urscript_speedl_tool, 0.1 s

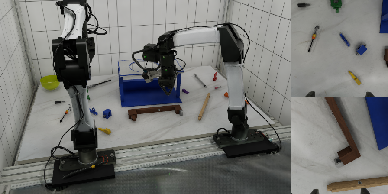R 105 547 1043, 10 98 18, 27 -20 94, 42. L -251 389 995, -8 94 34, 98 1 21, 51. Camera 685, 0 49 87, 100 0 0

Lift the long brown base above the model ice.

speedl(in_tool([0.067, -0.026, 0.059, -0.01, -0.15, -0.40]), a=5) # right
rq_move(138) # right
speedl(in_tool([0.000, 0.000, 0.000, 0.00, 0.00, 0.00]), a=5) # left
rq_move(113) # left
